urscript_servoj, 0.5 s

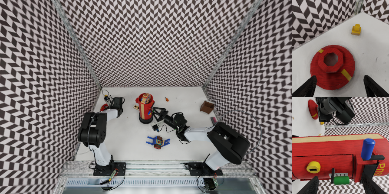R joints 39 97 33 65 -13 -90, 325 12 180, 61 79 0, 0 0 100, 71. L joints -5 107 56 4 -42 -36, 440 386 67, 55 63 -55, 75 -66 0, 77. Camera -44 66 797, 63 1 -78, 0 -100 -1
servoj([0.6822, 1.7011, 0.5742, 1.1339, -0.2237, -1.5762]) # right
rq_move(57) # right
servoj([-0.0838, 1.8629, 0.9799, 0.0736, -0.7362, -0.6260]) # left
rq_move(39) # left

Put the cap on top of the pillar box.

rq_move(54) # right
servoj([-0.0523, 1.8684, 0.9526, 0.1286, -0.7850, -0.6288]) # left
rq_move(38) # left
